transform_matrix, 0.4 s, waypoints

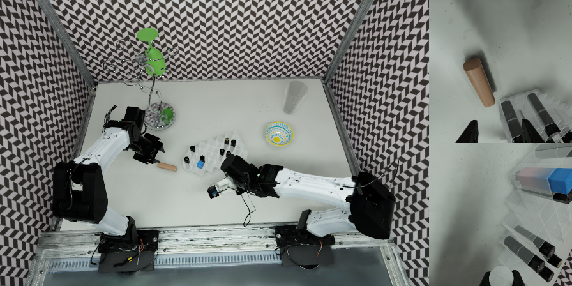R 202 -52 95, 51 30 -81, 70 40 59, 16. L 289 207 87, 12 -37 -92, 85 -43 28, 38. Camera -155 16 933, 50 -2 -86, -3 -100 0
right matrix: -0.499 0.703 0.506 0.202 0.866 0.397 0.303 -0.052 0.012 0.590 -0.807 0.095; gripper: 0.016
left matrix: 0.505 0.855 0.122 0.289 0.824 -0.434 -0.365 0.207 -0.259 0.285 -0.923 0.087; gripper: 0.038

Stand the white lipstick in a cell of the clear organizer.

right matrix: -0.183 0.738 0.650 0.232 0.801 -0.272 0.534 -0.063 0.571 0.618 -0.541 0.154; gripper: 0.002
left matrix: 0.359 0.933 -0.003 0.286 0.866 -0.334 -0.373 0.207 -0.349 0.131 -0.928 0.058; gripper: 0.039
